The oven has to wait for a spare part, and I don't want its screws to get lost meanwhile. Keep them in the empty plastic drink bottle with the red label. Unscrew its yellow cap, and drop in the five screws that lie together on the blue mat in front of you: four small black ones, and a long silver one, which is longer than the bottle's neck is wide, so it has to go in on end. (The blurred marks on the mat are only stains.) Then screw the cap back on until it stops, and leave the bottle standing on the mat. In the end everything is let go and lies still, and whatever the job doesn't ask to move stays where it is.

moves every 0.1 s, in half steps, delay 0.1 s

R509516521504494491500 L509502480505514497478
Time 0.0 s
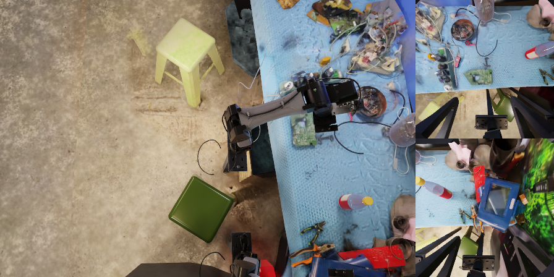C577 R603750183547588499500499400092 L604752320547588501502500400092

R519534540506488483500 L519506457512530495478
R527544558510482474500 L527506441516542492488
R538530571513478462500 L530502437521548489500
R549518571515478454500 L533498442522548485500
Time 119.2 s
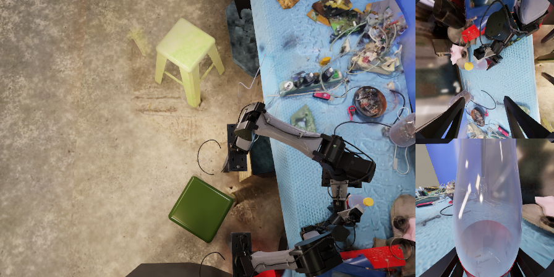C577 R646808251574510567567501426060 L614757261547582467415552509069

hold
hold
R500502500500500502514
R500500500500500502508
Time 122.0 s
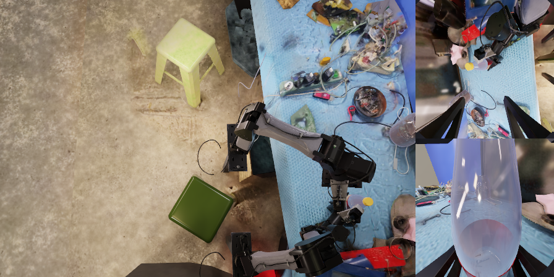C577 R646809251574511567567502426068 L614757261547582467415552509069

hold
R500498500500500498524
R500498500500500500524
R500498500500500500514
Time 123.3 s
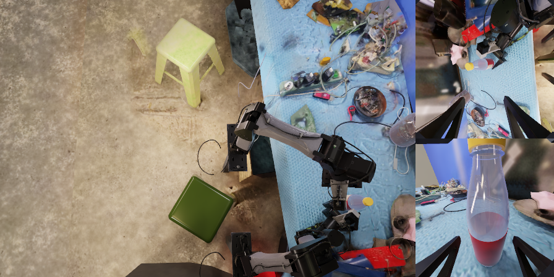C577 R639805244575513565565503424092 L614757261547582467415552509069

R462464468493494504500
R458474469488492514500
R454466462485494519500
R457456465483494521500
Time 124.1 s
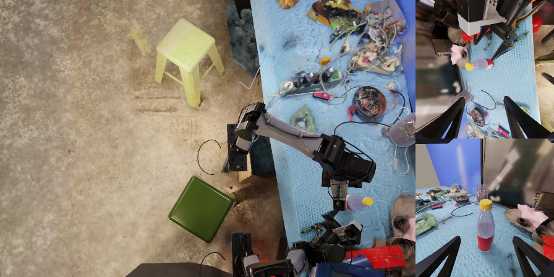C577 R630786237575517564565500424092 L614757261547582467415552509069

R499536498495494513500
R500528498496494507500
R502522499497494505500
R504514501
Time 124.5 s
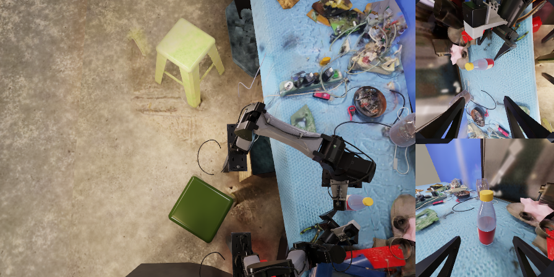C577 R629790236573522565566501425092 L614757261547582467415552509069

R503500503
R503492503
R504492501
R502496499
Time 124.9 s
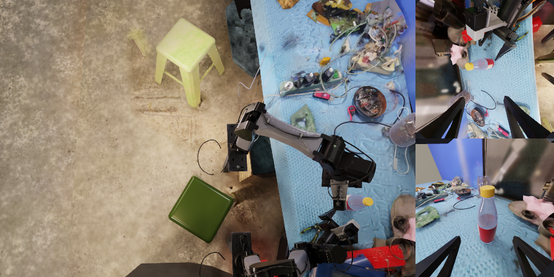C577 R629791236571523566568501426092 L614757261547582467415552509069

R502496499
hold
hold
hold
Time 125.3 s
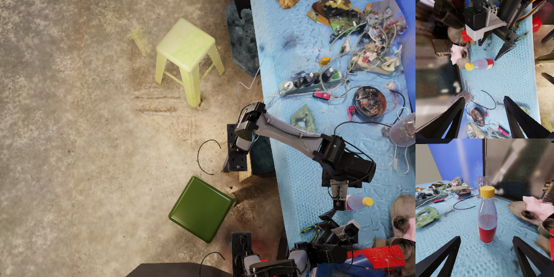C577 R630791236572523566568501426092 L614757261547582467415552509069

hold
hold
hold
hold
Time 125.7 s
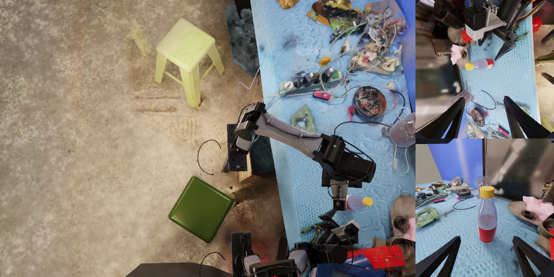C577 R630791236572523566568501426092 L614757261547582467415552509069

hold
hold
hold
hold
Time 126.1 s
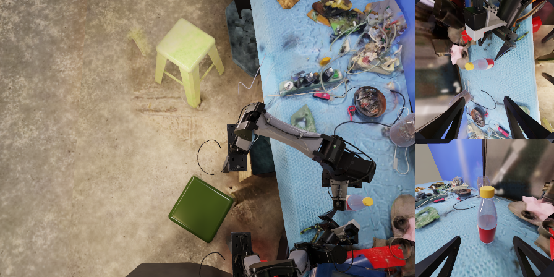C577 R630791236572523566568501426092 L614757261547582467415552509069

done
